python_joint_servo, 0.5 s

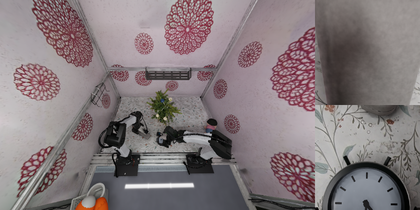R joints 59 86 41 -13 -12 -15, 146 7 52, 11 55 -83, 98 -20 0, 88. L joints -13 97 53 -51 3 107, 246 241 24, -5 -4 -100, -87 50 2, 56. Camera -132 61 892, 64 -1 -77, -1 -100 1
right.servo_j([1.035, 1.498, 0.711, -0.220, -0.208, -0.267])
right.gripper.move(0.088)
left.servo_j([-0.225, 1.686, 0.932, -0.883, 0.045, 1.861])
left.gripper.move(0.056)

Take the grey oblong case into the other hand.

right.servo_j([0.790, 1.201, 0.741, -0.612, -0.457, -0.495])
right.gripper.move(0.089)
left.servo_j([-0.391, 1.497, 0.987, -1.086, 0.123, 1.522])
left.gripper.move(0.045)
